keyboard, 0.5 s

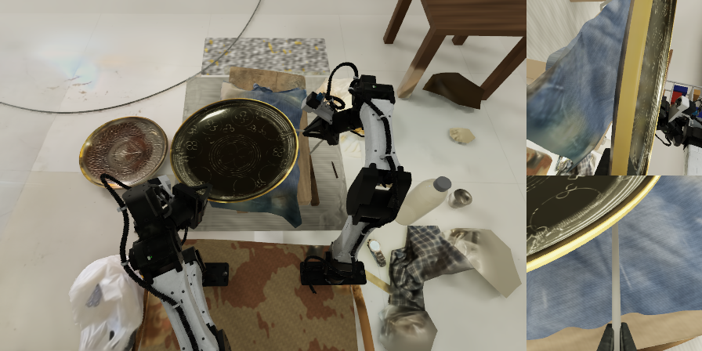R 137 691 505, -77 62 13, 23 8 97, 5. L -130 656 306, 47 42 78, 17 -90 39, 6. Camera 1016, 1 89 46, 100 -1 0

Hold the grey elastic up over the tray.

R> f1 x4 L> x6
